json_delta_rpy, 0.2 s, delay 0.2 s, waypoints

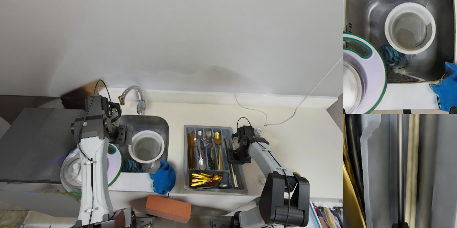R 296 -254 64, 15 1 -99, 0 -100 -1, 5. L 274 277 293, 43 -1 -90, 0 -100 1, 92. Camera -69 72 877, 63 0 -78, 3 -100 3

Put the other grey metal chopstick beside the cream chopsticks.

{"right": {"position": {"x": 0.8, "y": 2.1, "z": -7.9}, "rotation": {"roll": -0.5, "pitch": 0.4, "yaw": -0.5}, "grip": 0.00}, "left": {"position": {"x": 0.2, "y": 0.0, "z": 0.3}, "rotation": {"roll": 0.0, "pitch": -0.1, "yaw": 0.0}}}
